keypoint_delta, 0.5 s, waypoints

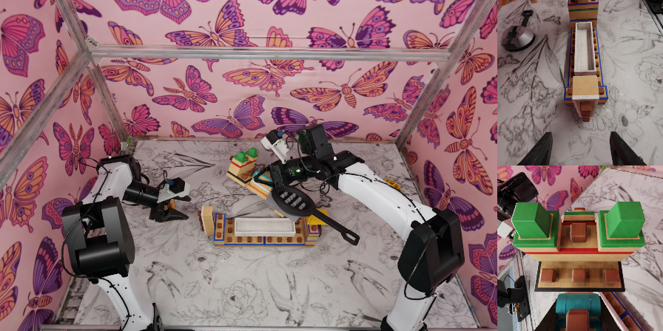R 43 640 492, -82 54 19, 49 50 71, 31. L -174 728 441, 80 59 4, 0 6 -100, 56. Camera 879, 1 77 64, 100 -1 0

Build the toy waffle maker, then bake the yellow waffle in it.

R478503483527541478497505473 L506501497506487488506497498
